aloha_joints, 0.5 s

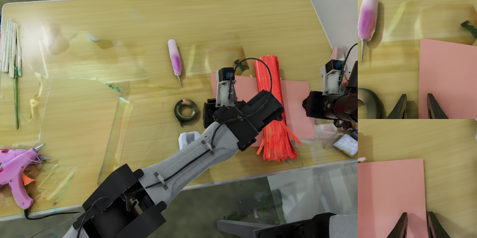R joints -26 97 45 -12 -5 -10, 327 -457 16, 44 -12 -89, -26 -97 1, 29. L joints -63 159 142 -46 -38 -49, 370 -186 15, 70 -3 -71, -7 -100 -2, 29. Camera 121 15 632, 33 -14 -93, -18 -98 9
[-1.097, 2.782, 2.478, -0.807, -0.657, -0.864, 0.32, -0.460, 1.687, 0.791, -0.214, -0.083, -0.178, 0.31]

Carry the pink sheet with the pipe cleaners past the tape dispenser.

[-1.122, 2.669, 2.579, -1.050, -0.666, -0.895, 0.33, -0.521, 1.461, 0.964, -0.604, -0.119, -0.236, 0.33]
